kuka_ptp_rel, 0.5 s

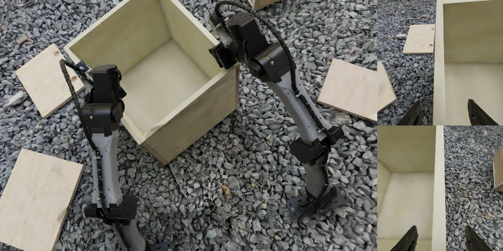R joints 18 118 146 -68 -3 -2, 490 -146 374, 72 28 -64, 36 -93 -1, 61. L joints -19 120 145 -74 -30 -29, 492 231 354, 70 29 -65, 37 -93 -1, 59. Camera -7 -4 1191, 34 2 -94, -30 -95 -13

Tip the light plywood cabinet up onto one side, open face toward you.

R: PTP_REL {A1 -0.03, A2 -1.26, A3 -4.22, A4 2.87, A5 0.19, A6 0.07}
R: GRIP(20.4)
L: PTP_REL {A1 -0.07, A2 -1.31, A3 -4.33, A4 3.19, A5 0.03, A6 0.24}
L: GRIP(18.5)
